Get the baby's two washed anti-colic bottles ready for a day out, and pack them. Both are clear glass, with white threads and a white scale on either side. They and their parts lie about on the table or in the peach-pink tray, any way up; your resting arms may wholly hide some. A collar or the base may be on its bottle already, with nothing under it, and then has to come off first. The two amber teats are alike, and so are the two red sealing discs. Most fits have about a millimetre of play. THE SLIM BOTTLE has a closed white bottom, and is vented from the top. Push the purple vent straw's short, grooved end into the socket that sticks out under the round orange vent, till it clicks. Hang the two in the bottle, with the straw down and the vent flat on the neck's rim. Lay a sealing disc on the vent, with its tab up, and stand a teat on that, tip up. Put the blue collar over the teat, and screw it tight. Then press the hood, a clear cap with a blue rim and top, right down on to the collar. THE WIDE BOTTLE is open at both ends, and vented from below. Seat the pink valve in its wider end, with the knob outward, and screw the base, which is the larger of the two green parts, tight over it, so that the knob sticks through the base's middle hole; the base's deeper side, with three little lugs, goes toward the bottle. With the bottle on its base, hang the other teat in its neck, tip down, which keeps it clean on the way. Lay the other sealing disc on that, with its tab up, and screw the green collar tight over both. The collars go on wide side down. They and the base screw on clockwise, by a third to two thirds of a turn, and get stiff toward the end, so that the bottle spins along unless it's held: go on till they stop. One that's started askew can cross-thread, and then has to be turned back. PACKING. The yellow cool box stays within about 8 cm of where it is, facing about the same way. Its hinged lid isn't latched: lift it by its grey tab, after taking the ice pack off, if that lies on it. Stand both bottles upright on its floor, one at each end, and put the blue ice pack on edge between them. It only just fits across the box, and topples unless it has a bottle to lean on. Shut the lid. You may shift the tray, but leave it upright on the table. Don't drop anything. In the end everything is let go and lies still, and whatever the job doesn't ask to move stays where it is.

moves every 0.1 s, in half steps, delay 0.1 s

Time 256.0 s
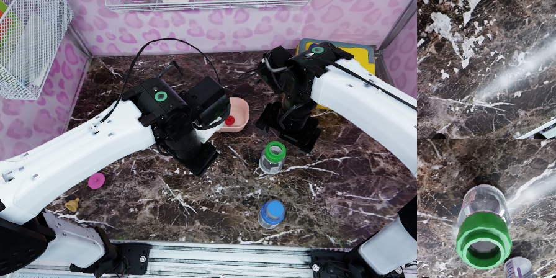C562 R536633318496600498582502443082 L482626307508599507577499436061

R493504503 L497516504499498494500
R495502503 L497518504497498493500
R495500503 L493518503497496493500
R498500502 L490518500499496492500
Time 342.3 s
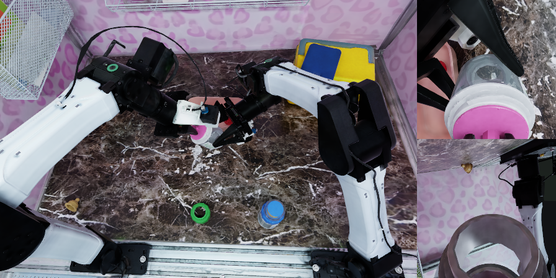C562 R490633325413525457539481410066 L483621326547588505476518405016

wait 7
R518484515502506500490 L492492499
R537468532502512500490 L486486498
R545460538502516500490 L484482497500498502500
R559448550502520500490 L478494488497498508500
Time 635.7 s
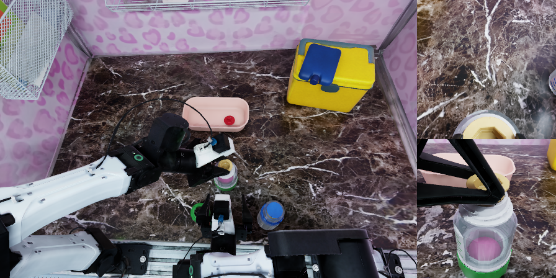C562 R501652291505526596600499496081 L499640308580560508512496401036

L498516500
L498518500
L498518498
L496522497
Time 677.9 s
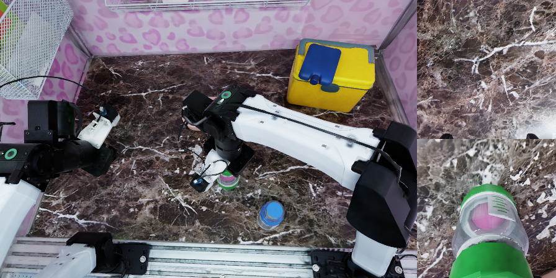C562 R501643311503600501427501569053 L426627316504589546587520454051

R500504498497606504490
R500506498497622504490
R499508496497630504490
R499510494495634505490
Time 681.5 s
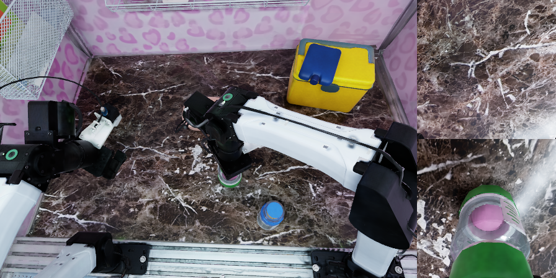C562 R502643308495600503545505411053 L428627316509588547585518451090

R502452512508462503490 L566504517516536466500
R504460511510452504490 L570502517516540462500
R506462515512446504490 L574500520518542462500
R503458519513444506490 L576496520519542460500
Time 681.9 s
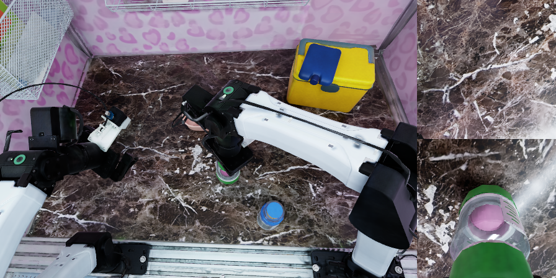C562 R501640309494600503560507420053 L435630317529583548579508440091

R500456522515442508490 L578498519519544460500
R496454524516442511490 L576496518519544458500
R494454525516440513490 L574496516521544459500
R492454525518440515490 L574492516521542459500
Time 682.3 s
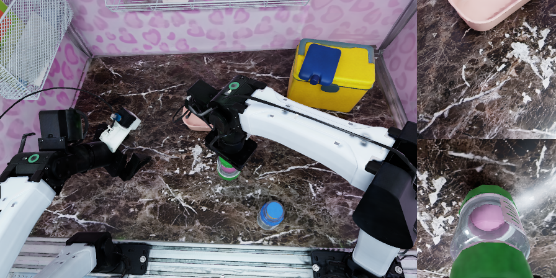C562 R503639311492600504579509439053 L444632319551573546568499426091

R490454525518440515490 L576490516523542459500
R488454524518440515490 L576488516523544459500
R488456522518440515490 L577488514523544459500
R488458522516440515490 L575486512525546457500
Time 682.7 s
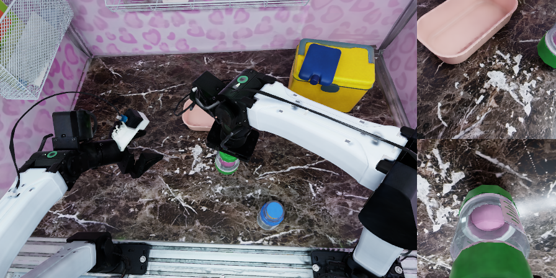C562 R504637314487599505592513464053 L453634322570560540554493416091

R488456524518438517490 L576484508525544457500
R486454524518438517490 L574482508525544457500
R484450524519438519490 L572480506525544457500
R482448523519438519490 L570478507523544455500
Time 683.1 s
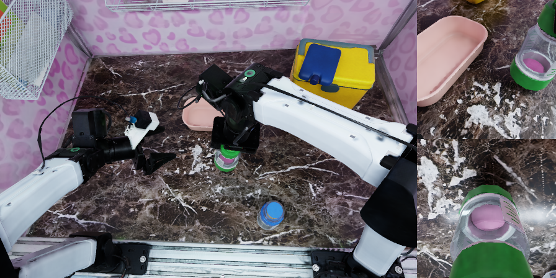C562 R505636317484599503598516491053 L462636325585543529536492407091

R482446525519438519490 L566480505523542457500
R479444527521440520490 L561478502521540459500
R480446523517454519490 L543476497519530469500
R480450521517454519490 L533474495517526472500
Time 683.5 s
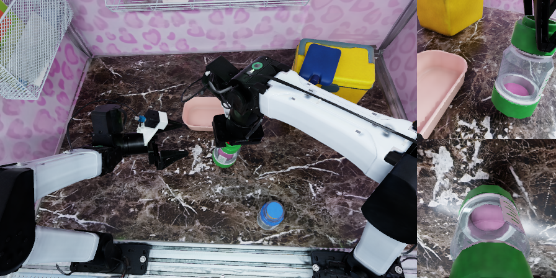C562 R505634320480598502596520518053 L472637327595526516518494402091

R481452519516452517490 L530478493514524476500
R481456517514462516490 L524486492509520481500
R481458519514458516490 L520490491507518485500
R483464518512452514490 L514488490506516487500
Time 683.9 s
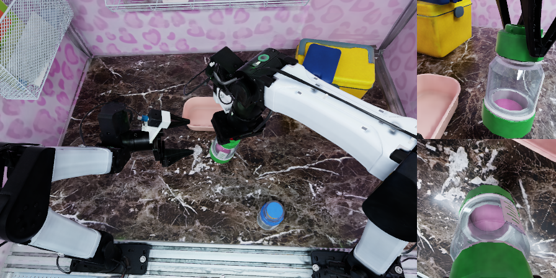C562 R505632322475597501590522537053 L476636328598516509510499400091

R483468516510462514490 L512492490504514490500
R483470518510458514490 L508496491501510492500
R483474516508454513490 L504496490501508494500
R482478513508462511490 L503498492499508496500
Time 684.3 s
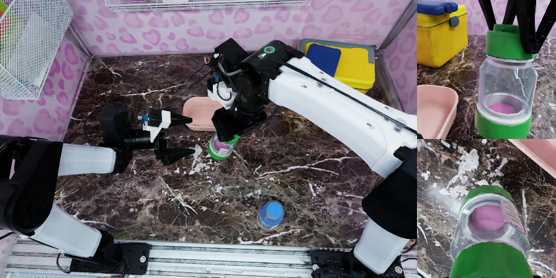C562 R505629324472596500581523554053 L477635328599512507506502400091

R482476513508462511490 L502502490496506497500
R482476511508460511490 L502504490496506497500
R482476513506464513490 L501504492496506499500
R484478512506470513490 L501504494
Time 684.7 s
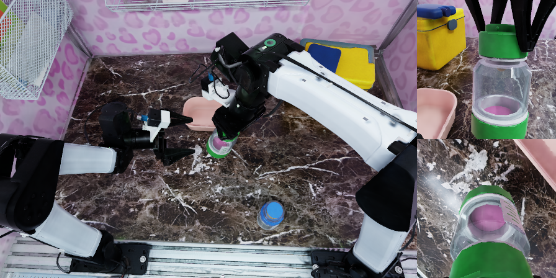C562 R504628326471596498570522568053 L477635328599510505505502400091

R485482506502480511490 L501502496
R483482503502488511490
R481482503500492510490
R481482505500494512490
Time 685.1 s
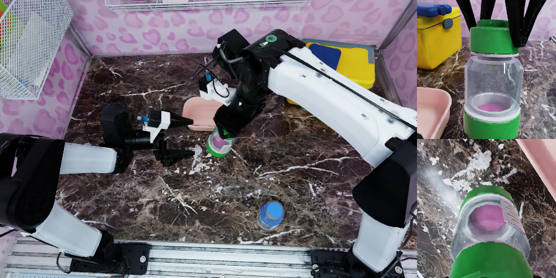C562 R504628327471596496563522574053 L477635327599510503503500400091

R481482505500496512490 L502498502
R485484504500498510490 L502498502
R491490503501498506490
R493496503
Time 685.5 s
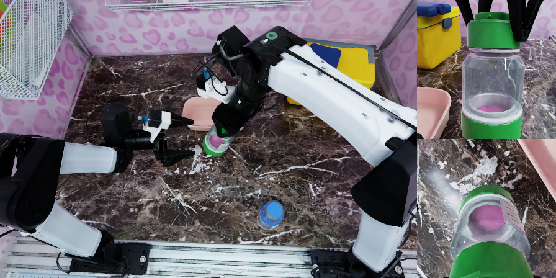C562 R503626327468595495561525575053 L477635327599511503503500400091

R497498504
R497500504
R499500504
R499500504
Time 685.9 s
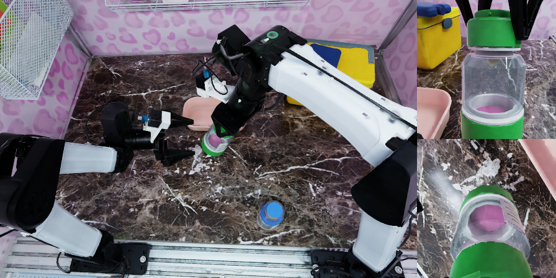C562 R502626327467594495560525576053 L477635327599511503503500400091

R499500504
hold
hold
hold
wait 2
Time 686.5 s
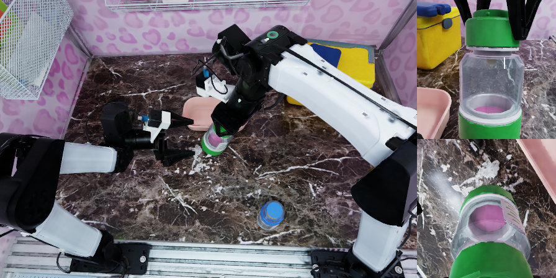C562 R502626327466594496560525576053 L477635327599511503503500400091

hold
L520500499502496500500
L539502498502494500500
L555504497502492500500
L553512500498488500500
L534514505496486501500
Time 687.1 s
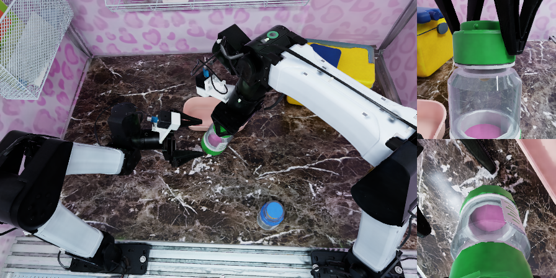C562 R502626327466594496560525576053 L484634326599511502501504400091

L525512510496488501500
L522510512498490500500
L521510509496492499500
L521508509498492500500
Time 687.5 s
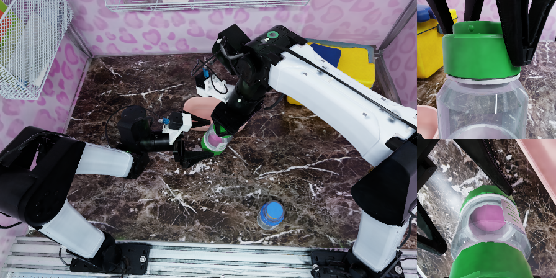C562 R502626327466594496560525576053 L489636326599511505504503400091

L518502511500494500500
L516500513500494500500
L516502513
L511504510
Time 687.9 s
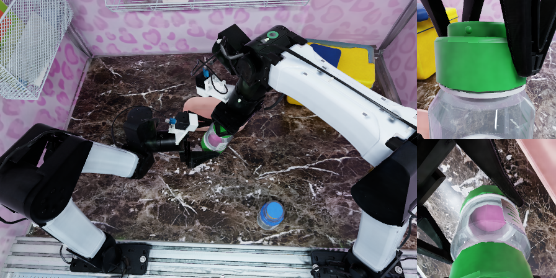C562 R502626327466594496560525576053 L493636326599512505505503400091

L511506508
L511506508
L509504508
L505504507
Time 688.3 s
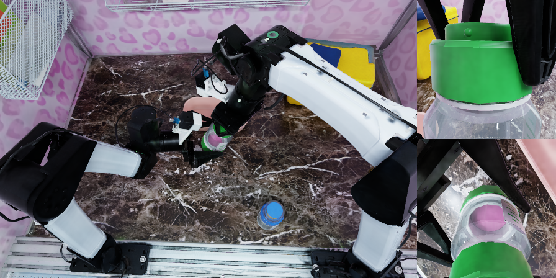C562 R502626327466594496560525576053 L495637326599512506505502400091

L501502508
L499502508
L499502506
L499502506
L499502506
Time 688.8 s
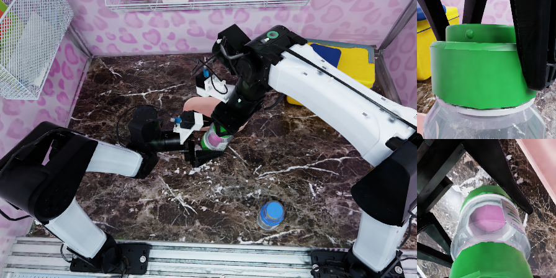C562 R502626327466594496560525576053 L495637327599512506506502400091

L499502504
hold
hold
L500500500500500500460
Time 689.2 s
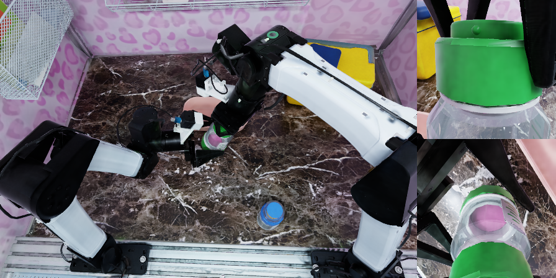C562 R502626327466594496560525576053 L495637327599512507507502400091

L500500500500500500460
L500500500500500500460
L500500498500500500460
L500500498500500500460
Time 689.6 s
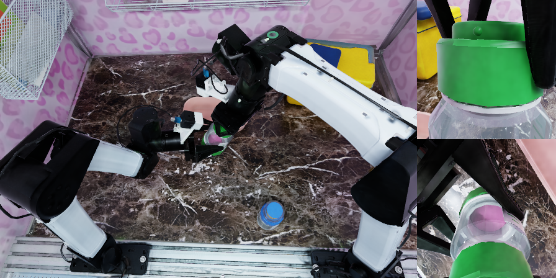C562 R502626327467594496560525576053 L495637327599512507507502400066

L500500500500500500460
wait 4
R498500500488530500490
R498500500478560500490
R498500500467586501490
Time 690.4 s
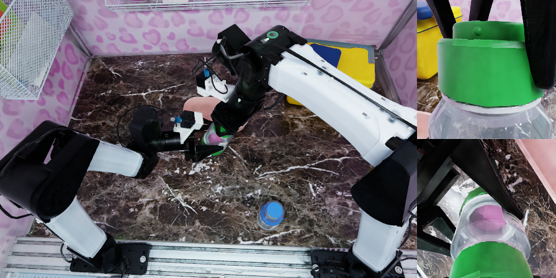C562 R502626327466594496564526572053 L495637328599512508508502400066

R496500499464600500490
R496500499461606502490
R496500499459610502490
R496500501459612502490
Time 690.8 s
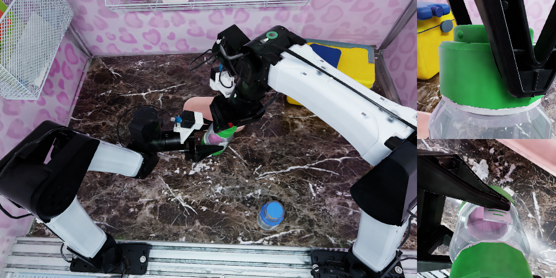C562 R502626327465593496588535533053 L495637328599512508508502400066

R498502502460612500490
R498502502460614500490
R498502502458614499490
R498502502458614499490
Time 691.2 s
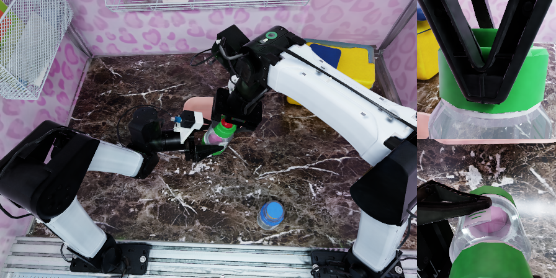C562 R501626326463593497591536480053 L495637328599511508508502400066

R500502502458616499490
R499502504458620499490
R500500500500500500490 L499500508506494501490
R500500500500500500490 L497500516510490502490
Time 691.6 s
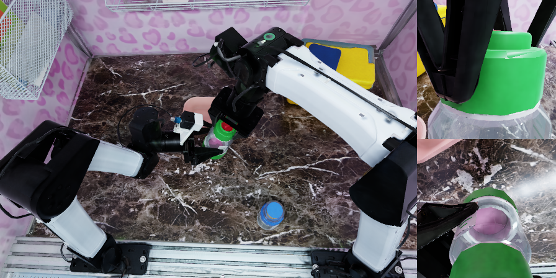C562 R501626323463593495578528445053 L496637325599511501502497400066

R500500502502494500490 L497500520512488502490
R501500494 L499500508506494501490
R501500492 L499500504504496501516
R501500492496504499490 L499500504502498500516
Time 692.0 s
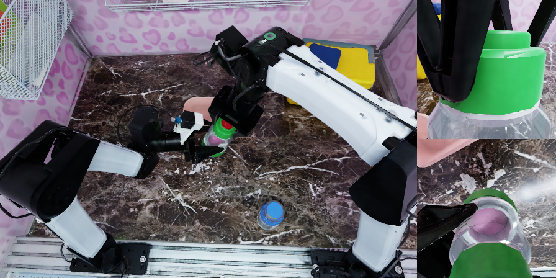C562 R501626325463593497580530448053 L495637327599512506506501400066

R502500490494504499490 L498500502502498500515
R502500490496504499490 L499500492
R502500490 L502500488494506497500
R501500492 L502498490494506497500
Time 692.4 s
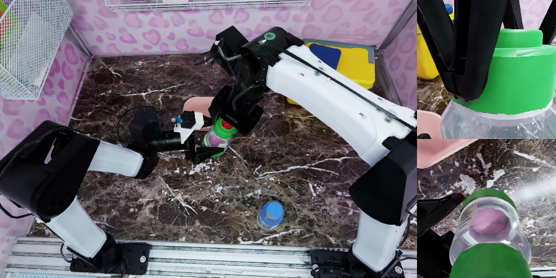C562 R501626325463593497579530446053 L495637328599512510509504401081

R503500492 L501500492494506499500
R503500494 L501502492494504499500
R503500494 L501502492494504499500
R501498496 L501502494
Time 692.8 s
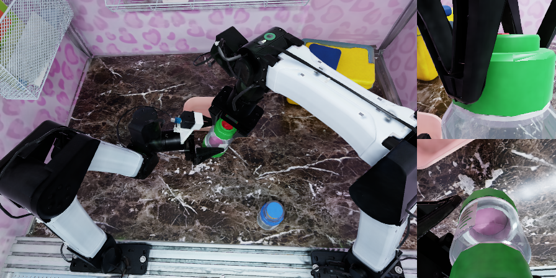C562 R501626325464593497578529445053 L495637328599511509508504400081

R501496496 L499502496
R500494500
R500494500
R500494500
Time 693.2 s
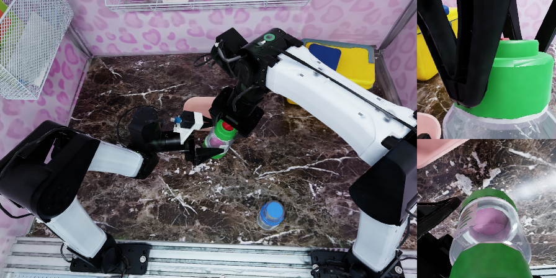C562 R501627324464593496578528445053 L495637327599511507507502400081

R500494500
R500494500
R500494500
R500494500
R500494500
R500496500
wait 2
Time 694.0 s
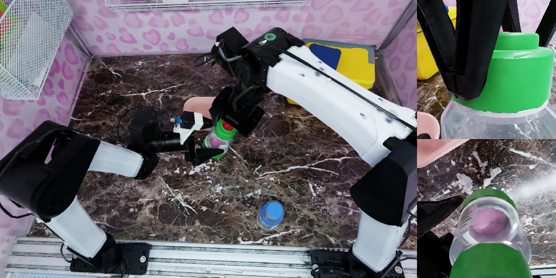C562 R501626324464593496578529445053 L495637327599511507507501400081

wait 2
L474498498
L448494494502498502500
L435488486501492508500
L434474479504488513500
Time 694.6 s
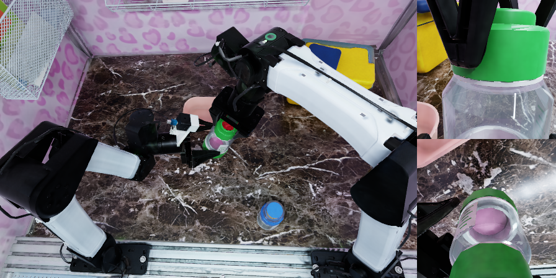C562 R501626324463593497578529445053 L491638326599513509509499400081

R527512498500494488490 L454468468505484521500
R554524494502488478490 L466480462499476530500
R576536492503482468490 L474498463494468538500
R596544493504478462490 L475512468489462541500
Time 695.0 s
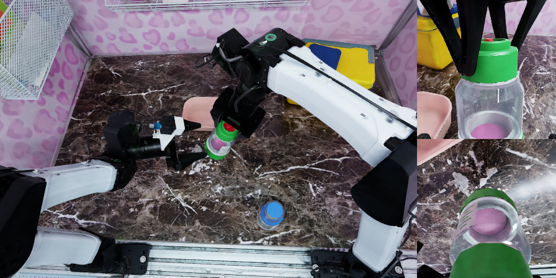C562 R503627323466594495581526447053 L484630321597519518517506402081

R579532499505482468490 L479526478486468536500
R577532500507480469490 L474530484484464538500
R573530500507480469490 L472530483486464538500
R569530499507482471490 L474516484491466533500
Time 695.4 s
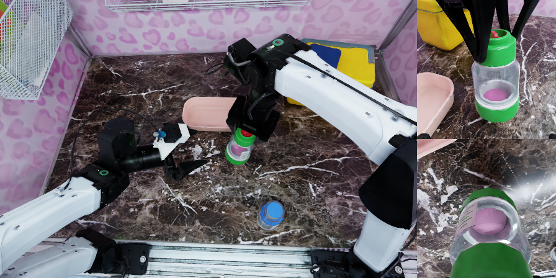C562 R515633322480598493588515454053 L483629316590533529529507404081

R562532504506484473490 L474506486495466532500
R552530504506486477490 L473504492495466532500
R544530505505488479490 L475496494496466528500
R537524508507490483490 L474488500496470522500
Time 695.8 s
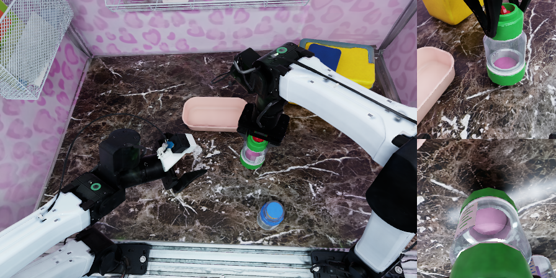C562 R522637321490599493592506461053 L482630310580547537537510408081

R531520511506492487490 L473488502497470520500
R525518510506494489490 L473488502499472518500
R522520512506496489490 L478482498499474518500
R521520509506496489490 L478478498502476514500
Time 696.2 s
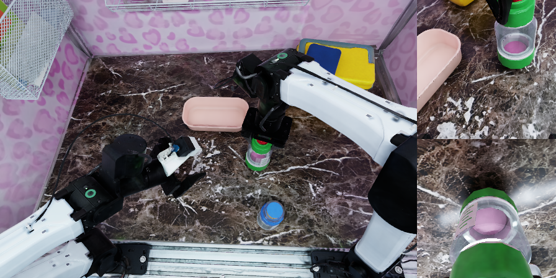C562 R525640320494600493593503463053 L481631308571555543544512411081

R519520509506498491490 L480476501502476512500
R517518509505498493490 L477478502502476512500
R515512508505498493490 L481478505503480509500
R515508508505498493490 L482476509503484505500
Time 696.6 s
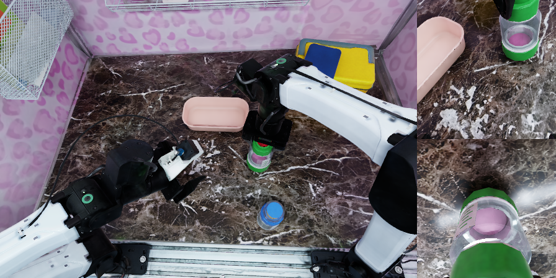C562 R525642320495600493593502464053 L480630306564561547549515414081

R513504508503498492490 L484478510504488501500
R515504508503498492490 L489476508504492499500
R515504507504498490490 L491472509507492497500
R515504507504498490490 L493472507507494497500
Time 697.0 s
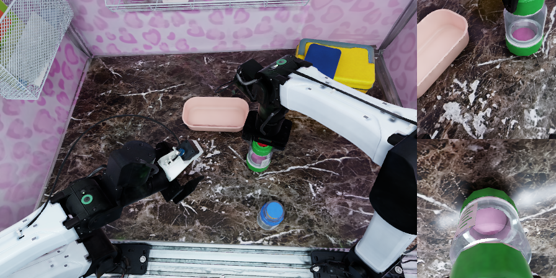C562 R525643321495600494593503464053 L479630306561562549551516415081

R513504506503498492490 L495474507505494497500
R510504504 L497484506
R506504501 L498496502
R504504501
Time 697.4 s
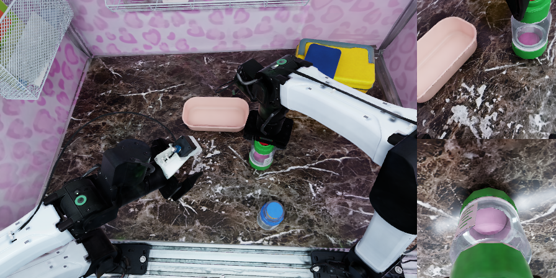C562 R527643322498600496594501465053 L478627307561560552554517417081

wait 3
R498506502
R497510506
R497512508
R497516508
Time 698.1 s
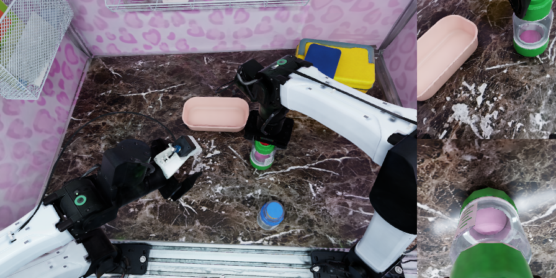C562 R527643322498600496594501465053 L478627307560560552554517418081

R497520506
R497524504
R498526502
R498526502
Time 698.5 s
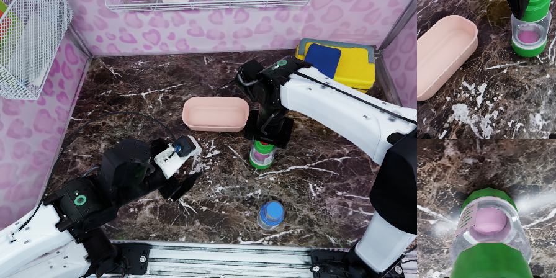C562 R527644322498600497594501465053 L478627307560560552554517418081

R497526504
R497526504
R497526504
R496526501
